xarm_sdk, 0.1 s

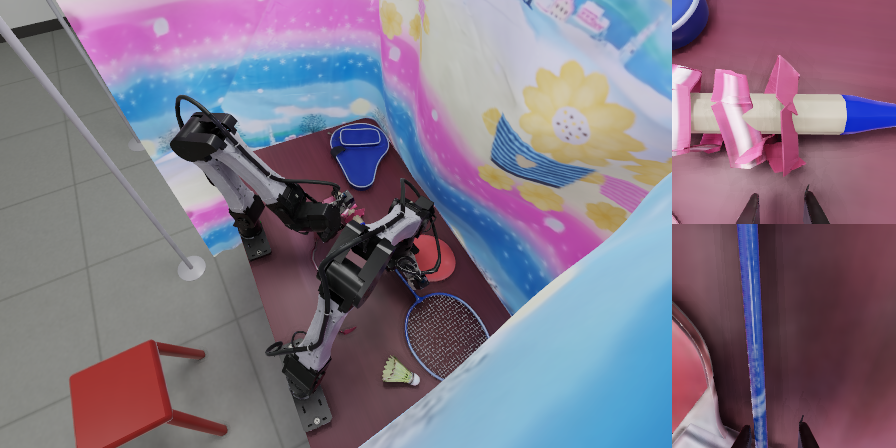R 330 -44 35, -6 -2 -100, -98 -18 6, 23. L 245 137 43, 66 16 -73, 18 -98 -5, 23. Camera 17 -389 956, 20 49 -85, 92 -39 0
right.set_servo_cartesian([330.2, -43.9, 35.4, 176.7, -0.3, -79.8])
right.set_gripper_position(213)
left.set_servo_cartesian([245.1, 137.3, 42.6, -176.5, -42.9, 8.0])
left.set_gripper_position(209)

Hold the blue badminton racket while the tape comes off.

right.set_servo_cartesian([333.9, -50.3, 29.7, 178.0, -0.1, -79.4])
right.set_gripper_position(206)
left.set_servo_cartesian([261.3, 139.5, 35.5, -177.1, -43.3, 8.8])
left.set_gripper_position(200)
